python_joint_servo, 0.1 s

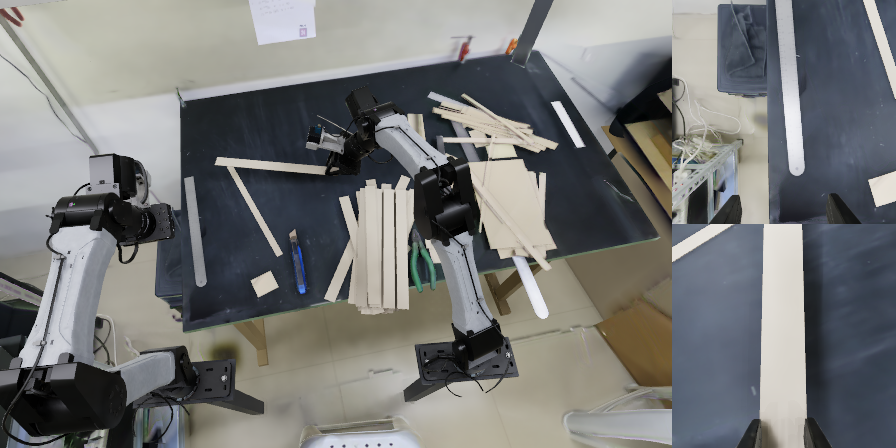R joints 19 138 123 -56 -32 -55, 482 -41 86, 9 59 -80, 98 -18 -3, 25. L joints 2 70 69 -65 -2 -5, 275 319 203, 39 5 -92, 12 -99 0, 49. Camera -128 -24 912, 47 -2 -88, -7 -100 -1
right.servo_j([0.332, 2.415, 2.147, -0.971, -0.560, -0.951])
right.gripper.move(0.025)
left.servo_j([0.026, 1.229, 1.207, -1.142, -0.033, -0.084])
left.gripper.move(0.049)

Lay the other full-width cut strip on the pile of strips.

right.servo_j([0.346, 2.160, 1.726, -0.688, -0.485, -0.764])
right.gripper.move(0.021)
left.gripper.move(0.050)
